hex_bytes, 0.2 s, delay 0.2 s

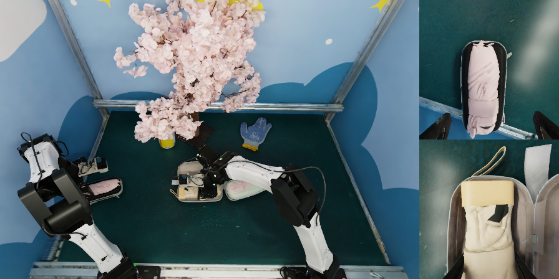R -18 863 413, -40 91 -2, -5 0 100, 48. L -417 778 400, 26 96 9, 36 0 -93, 91. Camera 885, 2 79 62, 100 -2 0

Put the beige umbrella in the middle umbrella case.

81680D8078108137E258B800800800800800800000
